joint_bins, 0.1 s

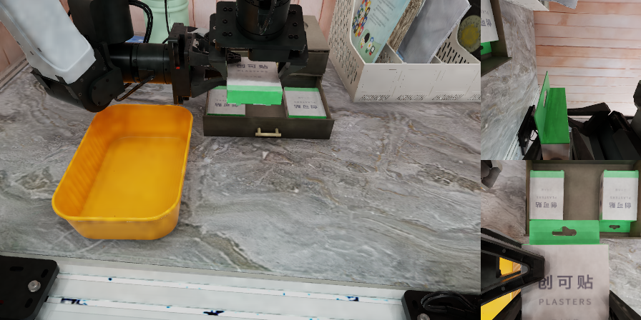R joints 55 101 89 -62 17 48, 262 -11 165, 38 6 -92, 10 -99 -2, 71. L joints -23 108 35 73 63 -91, 292 18 155, 7 -100 -1, 3 -1 100, 24. Camera -163 -16 397, 73 3 -69, 7 -100 3

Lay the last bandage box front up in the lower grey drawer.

128 128 128 128 128 128 189 129 127 127 128 129 128 97
